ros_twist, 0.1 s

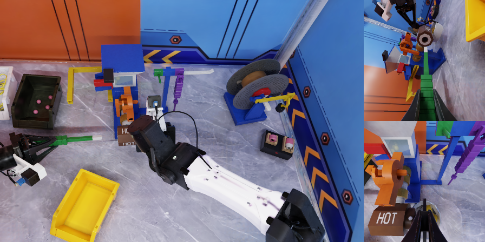R 384 -40 174, 81 7 -58, 8 -100 0, 12. L 360 234 122, 42 -89 -14, -36 -3 -93, 20. Camera 6 2 847, 50 -16 -85, -9 -99 14

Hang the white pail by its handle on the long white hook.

right_twist: {linear: {x: 0.000, y: 0.000, z: 0.000}, angular: {x: 0.00, y: 0.00, z: 0.00}}
right_gripper: {position: 0.000}
left_twist: {linear: {x: 0.001, y: 0.004, z: -0.003}, angular: {x: 0.00, y: 0.00, z: 0.00}}
left_gripper: {position: 0.007}
